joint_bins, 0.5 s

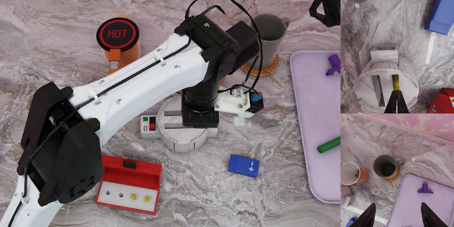R joints 2 101 105 -61 -10 -17, 438 -270 260, 52 18 -84, 33 -94 1, 64. L joints -48 135 125 -81 0 42, 299 -37 89, -1 2 -100, -100 2 1, 3. Camera -5 1 723, 45 2 -89, 1 -100 -2

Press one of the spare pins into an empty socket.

128 128 128 128 128 128 174 129 127 120 136 128 129 0
